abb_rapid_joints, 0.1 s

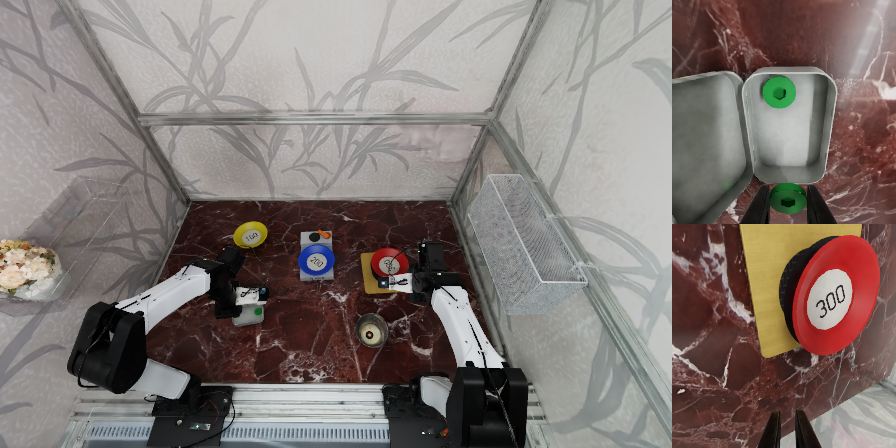R joints 0 70 48 -40 0 -90, 297 -310 122, 48 -1 -88, 88 -1 48, 12. L joints -18 87 53 -56 -1 61, 233 234 57, 0 2 -100, -98 -20 0, 23. Camera -107 -85 905, 63 1 -78, 1 -100 -1
T_ROB_R: MoveAbsJ [-0.1,69.9,48.0,-39.5,0.2,-90.4], vmax, fine, tool0;
T_ROB_R: g_MoveTo 12.0;
T_ROB_L: MoveAbsJ [-17.9,87.2,53.3,-55.9,-0.7,60.7], vmax, fine, tool0;
T_ROB_L: g_MoveTo 22.8;

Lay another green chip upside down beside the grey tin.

T_ROB_R: g_MoveTo 12.4;
T_ROB_L: MoveAbsJ [-17.7,86.9,53.1,-55.5,0.0,60.5], vmax, fine, tool0;
T_ROB_L: g_MoveTo 18.8;
